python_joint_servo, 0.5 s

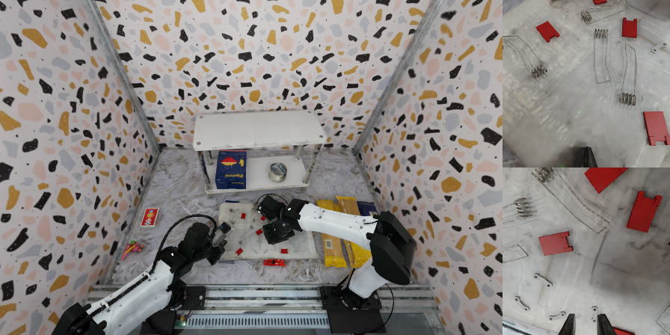R joints 53 94 64 -50 -1 34, 189 -40 83, 9 16 -98, 34 -93 -12, 18. L joints -32 43 10 -13 12 12, 179 147 59, 47 -55 -69, -76 -66 1, 0. Camera -127 57 864, 65 -2 -76, -1 -100 1
right.servo_j([0.931, 1.641, 1.113, -0.869, -0.024, 0.595])
right.gripper.move(0.018)
left.servo_j([-0.562, 0.756, 0.182, -0.221, 0.206, 0.208])
left.gripper.move(0.000)

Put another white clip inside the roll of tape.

right.servo_j([0.941, 1.640, 1.113, -0.912, -0.036, 0.597])
right.gripper.move(0.019)
left.servo_j([-0.573, 0.755, 0.179, -0.226, 0.188, 0.198])
